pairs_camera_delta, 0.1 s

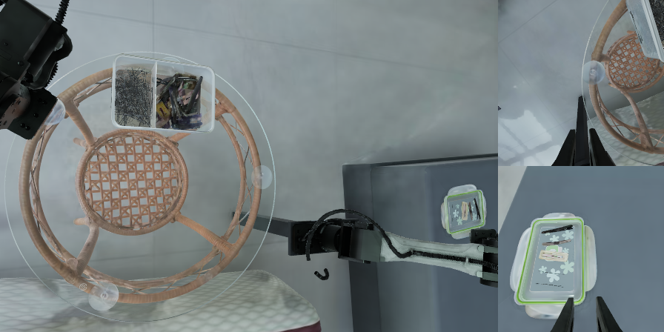R 730 233 1222, 40 -7 92, 8 100 5, 21. L -332 -95 553, -36 -12 92, 78 51 37, 14. Camera 898, 44 -3 -90

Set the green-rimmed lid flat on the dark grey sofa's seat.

R: position x=+7 y=-1 z=-21 rotation rx=-0.5 ry=+2.4 rz=-0.3 grip=+1 | L: position x=+0 y=+0 z=+0 grip=+1
